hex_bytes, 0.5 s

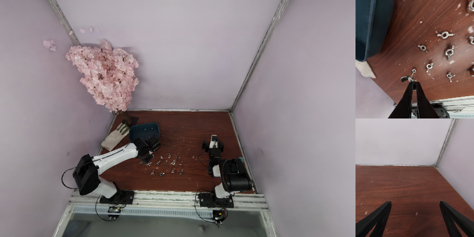R 245 820 456, 16 22 96, 99 -7 -15, 93. L -233 822 337, -20 95 23, 70 30 -64, 8. Camera 930, -1 77 63, 100 1 0

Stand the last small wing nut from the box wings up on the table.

80080080080080080001966BA2D90DA845C6A5DFFF
